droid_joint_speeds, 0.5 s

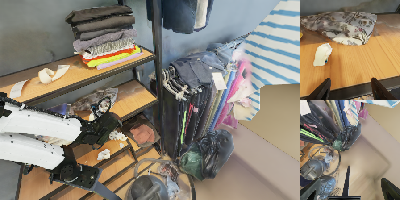R joints -12 77 99 -85 -6 -10, 274 -445 595, 46 0 -89, -1 -100 -1, 94. L joints -40 74 15 -1 -58 -58, 250 378 340, 74 48 -46, 56 -83 3, 66. Camera -85 9 840, 70 21 -68, 21 -97 -9

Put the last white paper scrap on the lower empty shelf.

[0.00, 0.00, 0.00, 0.00, 0.00, 0.00, 0.00, 0.67, -0.11, -0.09, 0.17, 0.25, 0.31, 0.30]
